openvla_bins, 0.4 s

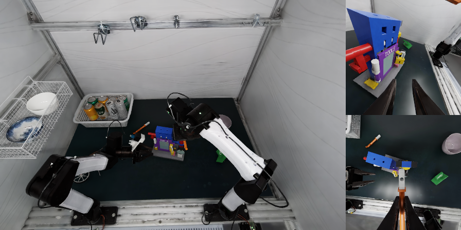R 47 86 708, -8 29 95, 99 -7 11, 9. L -116 189 830, 96 5 27, 20 55 -81, 30. Camera 879, -1 -65 -76

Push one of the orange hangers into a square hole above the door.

70 170 145 124 145 147 13 128 128 128 128 128 128 85
